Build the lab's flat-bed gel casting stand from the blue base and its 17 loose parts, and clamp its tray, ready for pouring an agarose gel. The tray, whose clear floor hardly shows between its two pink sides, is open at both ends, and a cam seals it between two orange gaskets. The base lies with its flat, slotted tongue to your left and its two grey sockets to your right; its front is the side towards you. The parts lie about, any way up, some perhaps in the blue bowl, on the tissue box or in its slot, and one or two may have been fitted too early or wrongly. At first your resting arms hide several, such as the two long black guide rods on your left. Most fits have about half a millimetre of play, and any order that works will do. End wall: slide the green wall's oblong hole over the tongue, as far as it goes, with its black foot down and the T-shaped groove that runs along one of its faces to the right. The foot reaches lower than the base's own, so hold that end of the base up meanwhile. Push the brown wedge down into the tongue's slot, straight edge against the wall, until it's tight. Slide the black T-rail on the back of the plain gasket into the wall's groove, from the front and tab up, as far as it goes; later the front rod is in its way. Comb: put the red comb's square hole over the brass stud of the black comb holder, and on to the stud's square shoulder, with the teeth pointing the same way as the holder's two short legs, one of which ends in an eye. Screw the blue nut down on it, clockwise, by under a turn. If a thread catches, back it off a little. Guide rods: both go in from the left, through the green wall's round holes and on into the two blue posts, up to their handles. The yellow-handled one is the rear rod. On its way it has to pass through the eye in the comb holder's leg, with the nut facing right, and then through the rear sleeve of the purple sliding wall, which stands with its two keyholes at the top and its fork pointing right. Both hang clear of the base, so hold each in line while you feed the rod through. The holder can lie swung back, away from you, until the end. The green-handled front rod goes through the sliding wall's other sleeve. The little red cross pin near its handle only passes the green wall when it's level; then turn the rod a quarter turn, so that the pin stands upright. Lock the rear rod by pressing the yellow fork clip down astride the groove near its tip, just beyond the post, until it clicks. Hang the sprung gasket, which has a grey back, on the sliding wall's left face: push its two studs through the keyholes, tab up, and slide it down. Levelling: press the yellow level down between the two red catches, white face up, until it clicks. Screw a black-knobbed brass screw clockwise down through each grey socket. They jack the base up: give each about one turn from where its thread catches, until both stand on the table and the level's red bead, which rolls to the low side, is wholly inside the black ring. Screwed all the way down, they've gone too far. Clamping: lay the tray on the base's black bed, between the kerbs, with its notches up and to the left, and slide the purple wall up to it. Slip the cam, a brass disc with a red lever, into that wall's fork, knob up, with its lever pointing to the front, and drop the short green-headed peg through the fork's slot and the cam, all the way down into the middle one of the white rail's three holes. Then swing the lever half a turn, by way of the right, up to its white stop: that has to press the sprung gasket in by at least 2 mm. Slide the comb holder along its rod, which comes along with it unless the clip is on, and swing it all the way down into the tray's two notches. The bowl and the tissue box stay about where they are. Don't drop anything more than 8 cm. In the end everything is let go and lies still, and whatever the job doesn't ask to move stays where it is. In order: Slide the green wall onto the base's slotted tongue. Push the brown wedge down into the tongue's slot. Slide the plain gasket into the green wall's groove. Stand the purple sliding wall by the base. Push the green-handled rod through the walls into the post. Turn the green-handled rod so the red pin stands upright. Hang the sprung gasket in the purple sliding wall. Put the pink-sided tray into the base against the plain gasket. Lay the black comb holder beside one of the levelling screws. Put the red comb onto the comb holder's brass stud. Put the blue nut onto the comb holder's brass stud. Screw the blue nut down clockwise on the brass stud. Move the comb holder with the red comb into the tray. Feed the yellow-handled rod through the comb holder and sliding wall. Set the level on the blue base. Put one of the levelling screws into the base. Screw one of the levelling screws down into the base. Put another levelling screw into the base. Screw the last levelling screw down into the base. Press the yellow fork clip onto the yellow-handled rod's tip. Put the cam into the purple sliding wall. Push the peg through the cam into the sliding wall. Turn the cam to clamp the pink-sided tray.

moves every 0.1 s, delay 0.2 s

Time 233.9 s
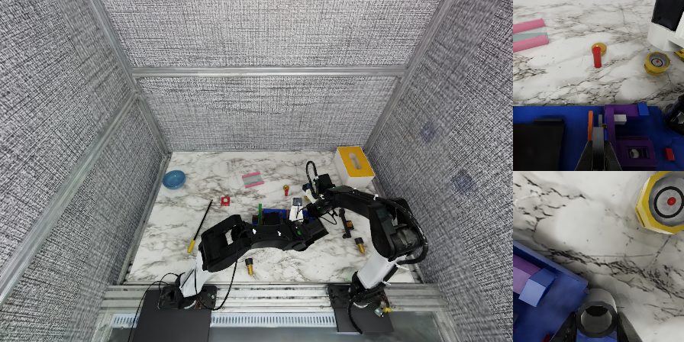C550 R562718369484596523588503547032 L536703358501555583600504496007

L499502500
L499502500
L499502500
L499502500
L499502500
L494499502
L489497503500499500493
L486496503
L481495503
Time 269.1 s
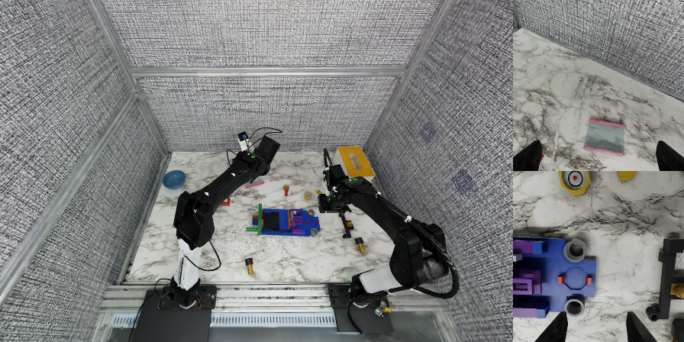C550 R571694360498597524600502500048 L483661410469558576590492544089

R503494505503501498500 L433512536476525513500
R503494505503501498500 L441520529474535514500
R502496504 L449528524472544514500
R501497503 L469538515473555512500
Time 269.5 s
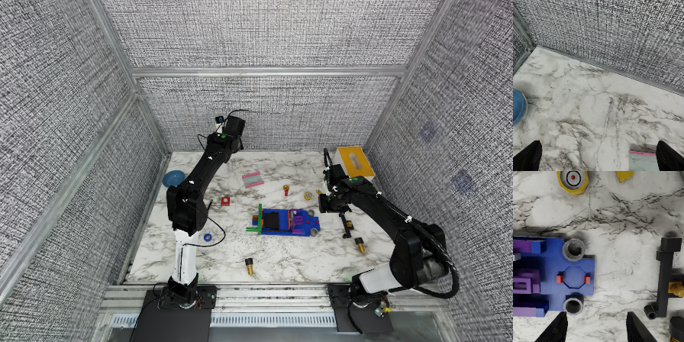C550 R572694360500597525600501500048 L457661424471568568594508532089

R500498502 L486545509475562510500
L511551499478565507500
L529550496483566503500
L551548489487564499500
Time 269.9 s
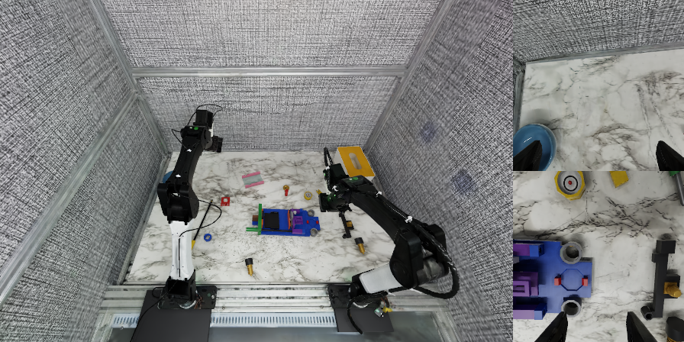C550 R572693361501597526600499500048 L442673430493582557596521483089

L561545485490560496500
L565542480493554493500
L570539478494550491500
L574540474495545490500
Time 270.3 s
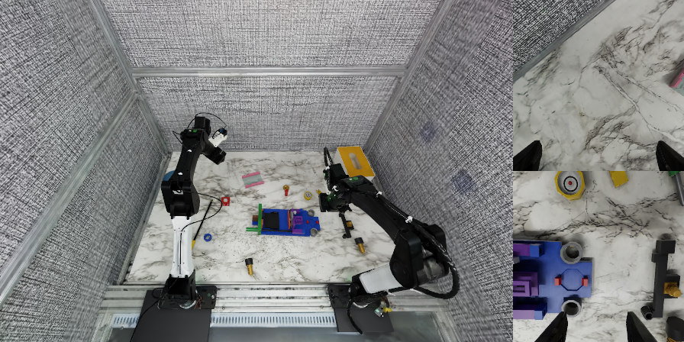C550 R572693361501597526600499499048 L455688428522588541572514432089

L574544472494540490500
L566543473494531491500
L557541478495524492500
L538534484496514495500
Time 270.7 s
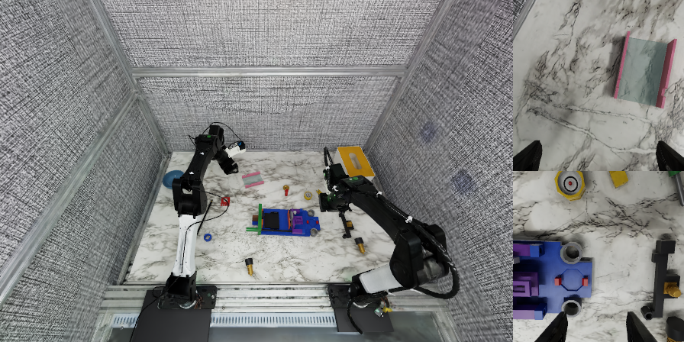C550 R572693361501597526600499499048 L476700421541588523540505409089

L523526489496507496500
L511516494497503497500
L507508497498502497500
L505507497498502497500
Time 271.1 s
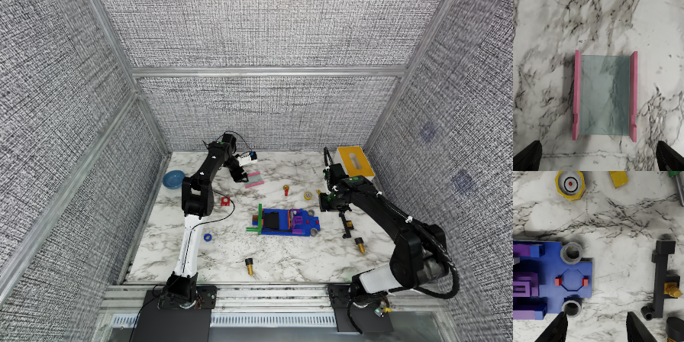C550 R572693361501597526600500499048 L485708417544588516531502405089

L505507496498502497500
L505506496498502497500
L505506495497502497500
L504506495497502497500
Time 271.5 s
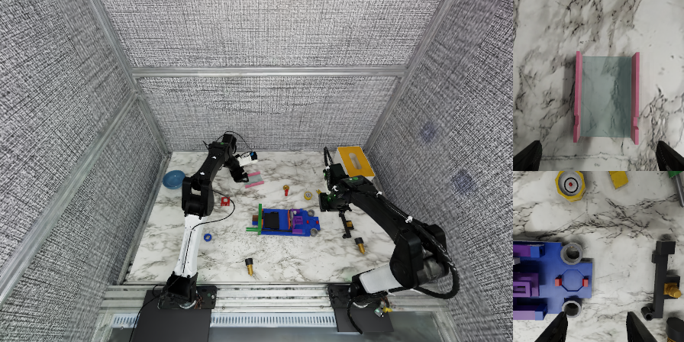C550 R572693361501597526600500499048 L485708418544588516531502405089

L504506495498502498500
L502503496
L501500498
L501496501
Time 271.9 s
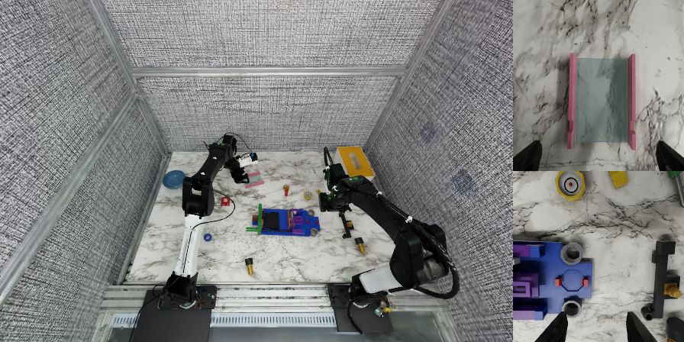C550 R572693361501597526600500499048 L486711416546588513530499405089

L501496501
L500496501
L500497501
L500496501
L500496501
L500497501
L500497501
L500497501
L506507505502499500500
L512517510504499501500
L515525508503499501500
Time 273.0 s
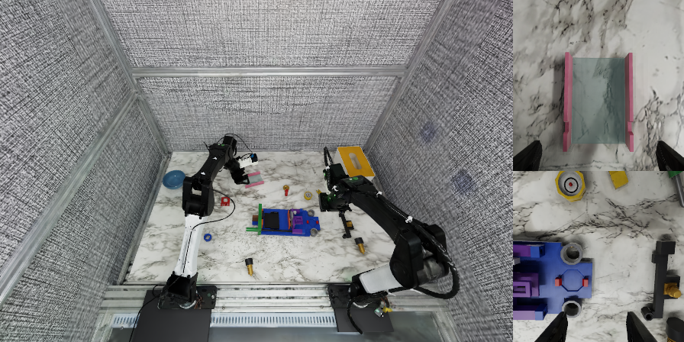C550 R572693361501597526600500499048 L487711416547587514529499404089

L514531505
L507530502497498502500
L501528501496497502500
L497521501496497502500
